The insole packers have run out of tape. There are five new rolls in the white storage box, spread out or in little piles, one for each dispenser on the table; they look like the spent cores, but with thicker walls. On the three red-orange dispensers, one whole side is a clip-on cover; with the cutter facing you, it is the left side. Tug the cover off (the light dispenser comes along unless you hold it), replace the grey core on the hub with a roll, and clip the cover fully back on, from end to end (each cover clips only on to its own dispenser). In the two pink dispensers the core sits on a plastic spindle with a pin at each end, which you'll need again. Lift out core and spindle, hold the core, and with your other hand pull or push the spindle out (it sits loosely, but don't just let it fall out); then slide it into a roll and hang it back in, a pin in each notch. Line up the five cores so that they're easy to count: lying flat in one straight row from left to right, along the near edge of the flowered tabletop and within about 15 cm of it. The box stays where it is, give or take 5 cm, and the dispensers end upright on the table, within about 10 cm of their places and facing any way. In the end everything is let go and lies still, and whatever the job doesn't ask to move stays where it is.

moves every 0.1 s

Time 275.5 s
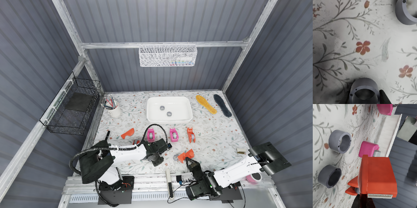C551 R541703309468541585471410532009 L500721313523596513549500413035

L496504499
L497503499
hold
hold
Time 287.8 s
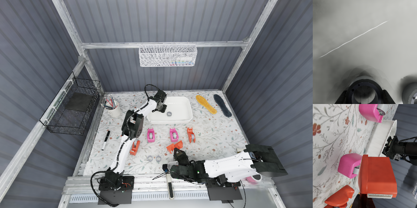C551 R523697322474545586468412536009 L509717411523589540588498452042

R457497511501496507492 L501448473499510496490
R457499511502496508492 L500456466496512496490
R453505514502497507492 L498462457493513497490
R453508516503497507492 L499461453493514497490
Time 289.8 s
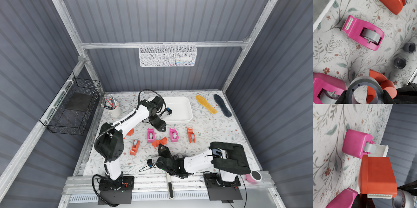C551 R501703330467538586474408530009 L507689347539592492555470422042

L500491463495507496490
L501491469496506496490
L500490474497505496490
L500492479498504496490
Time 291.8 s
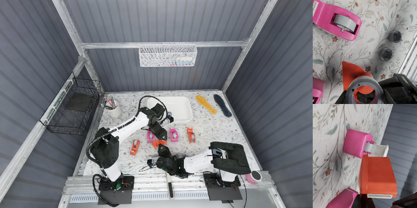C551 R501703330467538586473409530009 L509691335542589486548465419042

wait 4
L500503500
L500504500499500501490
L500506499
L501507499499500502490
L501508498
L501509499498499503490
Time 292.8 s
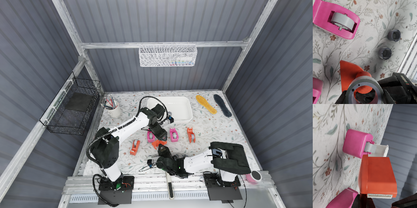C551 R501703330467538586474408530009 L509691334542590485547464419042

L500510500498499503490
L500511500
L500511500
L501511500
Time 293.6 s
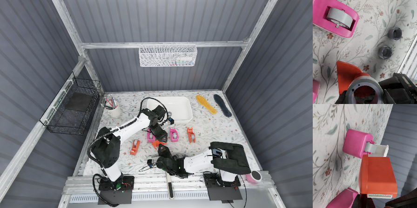C551 R501703330467538586473409530009 L509694333541590483547464420042

L501510502
L501510502
L500507502501498500490
L500506502
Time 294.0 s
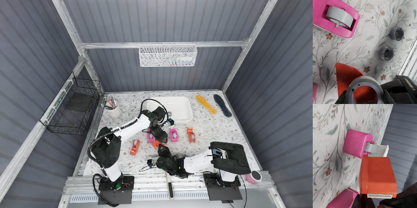C551 R501703330467538586473409531009 L510696333541590484548464420042

L500506501504497496490
L500504501506495491490
L500502501509493487490
L501499504510492486490
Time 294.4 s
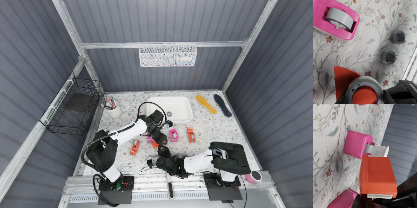C551 R501703330466539586473409531009 L510699332549587491547465419042

L503498504506494489490
R502500502 L503498505503496493490
R502500502 L503498505500497496490
R502500501 L502497504500497498490
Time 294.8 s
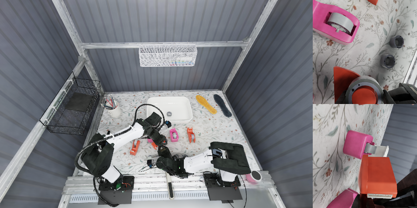C551 R501703330467539586473409531009 L510699331554584495547465419042

L501497503500498498490
L500498503
L500498503
L500498503
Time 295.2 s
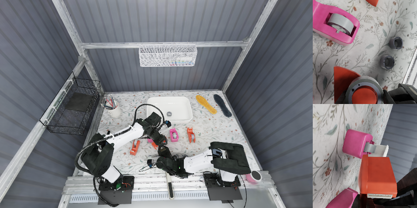C551 R501703330467538586474408530009 L510699332555583495548464420042

L500498503
L500498502
L500499502
hold
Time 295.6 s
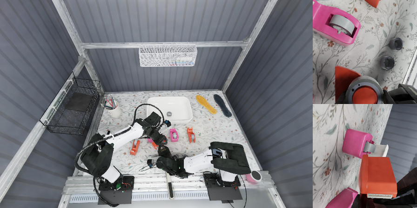C551 R501703330467538587474408530009 L510698332555583496548464420042

hold
hold
hold
L500500500500500500514
L500500500500500500513
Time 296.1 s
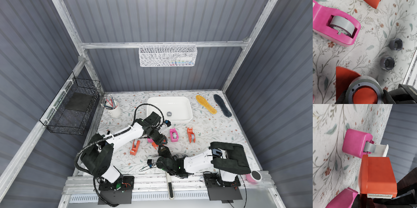C551 R501703330467538587474408530009 L510698332556583496548464420048

L500500500500500500512
hold
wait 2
L498494501
L496488503
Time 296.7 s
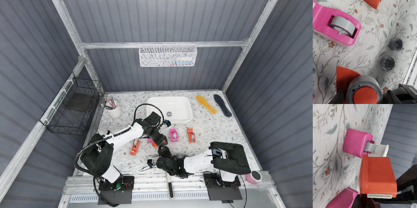C551 R501703330467538587474408530009 L510698332556583496548464420053

L494483504
L495478505501500501500
L481466511502502506500
L465458516502503512500
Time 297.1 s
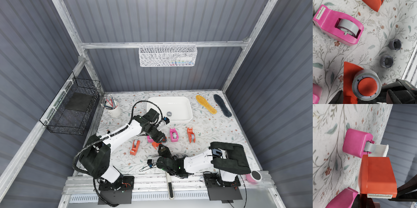C551 R501703330467538587474408530009 L507691336555584498550465421053

L454466518502503516500
L448483512500504518500
L447501504496505520500
L460507500495505517500
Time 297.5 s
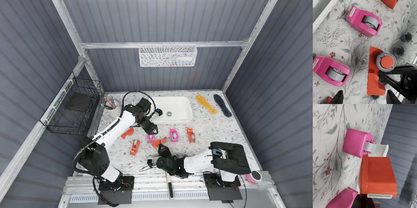C551 R501703330467538587474408530009 L493682343545589501554474420053

L462509503497505515500
L461511506498505515500
L454512511499505515500
L464510510499504513500
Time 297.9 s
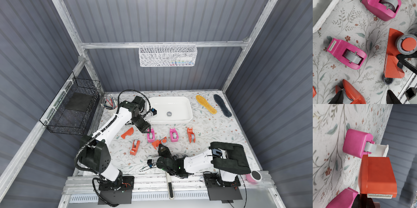C551 R501703330467538586474408530009 L482684346535594501556480420053

L465513509499505512500
L464514509499505513500
L458517513499505514500
L466515510498504512500
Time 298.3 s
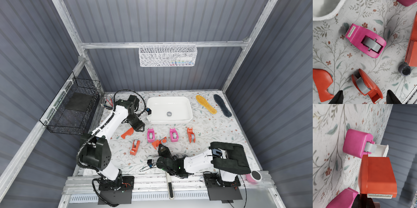C551 R501703330467538586474408530009 L471687350526597502557486419053

L468518509498505512500
L467520509498505512500
L461525511499505513500
L468522509498504511500
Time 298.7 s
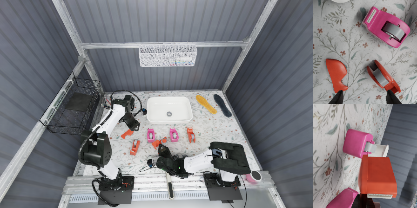C551 R501703330467538586474408530009 L461692354518598502557492418053

L470528507498504511500
L471532507498505512500
L467538508498504512500
L471540508497504512500
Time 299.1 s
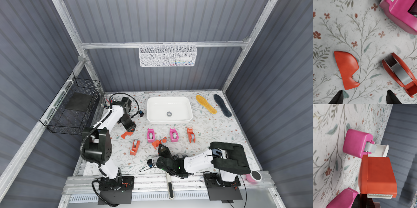C551 R501703330467538586474408530009 L453700356509600502556497417053

L476537507498503510500
L483533506499504509500
L486528504499503508500
L487524504499502507500
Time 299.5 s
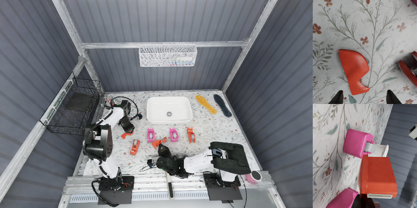C551 R501703330467538586474408530009 L448708358503600503555501416053

L490518502498502506500
L492516500497502505500
L494516498496502504500
L495518496496501503500
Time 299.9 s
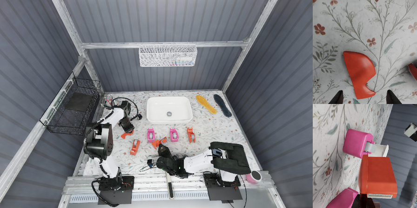C551 R501703330467538586474408530009 L447711360501600505554503416053

L495519494495501503500
L495518494495501503500
L495517495496501503500
L495514495496501503500
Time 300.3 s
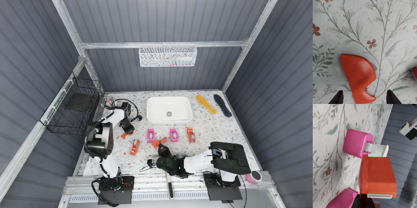C551 R501703330467538586474408530009 L447714360501600505554503416053

L495511495496501503500
L496509496496501503500
L496509495495501503500
L496509494495501503500
